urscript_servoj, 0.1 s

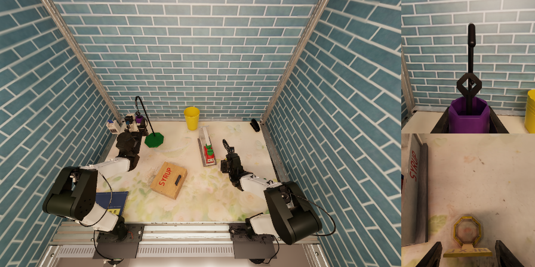R joints 18 83 28 12 14 12, 344 -237 50, 74 -2 -67, -1 -100 1, 65. L joints -8 95 46 58 -11 1, 484 265 273, 99 5 15, 5 -100 0, 40. Camera -58 -60 801, 64 -1 -77, -1 -100 1
servoj([0.3132, 1.4525, 0.4804, 0.2089, 0.2429, 0.2013]) # right
rq_move(80) # right
servoj([-0.1475, 1.6592, 0.7992, 1.0062, -0.1953, 0.0241]) # left
rq_move(149) # left

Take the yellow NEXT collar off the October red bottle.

servoj([0.3121, 1.4463, 0.4758, 0.2308, 0.2422, 0.1986]) # right
servoj([-0.1475, 1.6592, 0.7992, 1.0050, -0.1931, 0.0241]) # left
rq_move(163) # left
